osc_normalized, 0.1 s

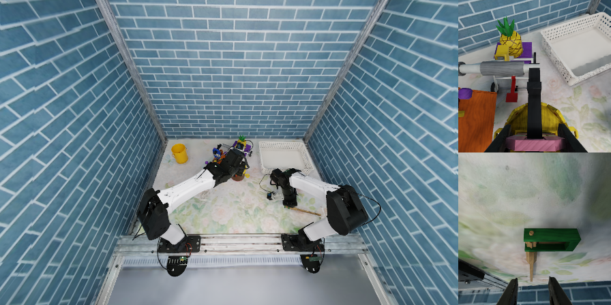R 183 -284 59, -11 -39 -91, 97 -25 -1, 33. L 332 14 235, 72 -35 -60, -44 -90 0, 48. Camera -138 74 864, 65 -1 -76, -1 -100 1

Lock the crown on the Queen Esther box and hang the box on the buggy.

[0.000, 0.000, 0.000, 0.000, 0.000, 0.000, 0.28, 0.000, 0.002, 0.001, -0.003, 0.000, 0.003, 0.21]
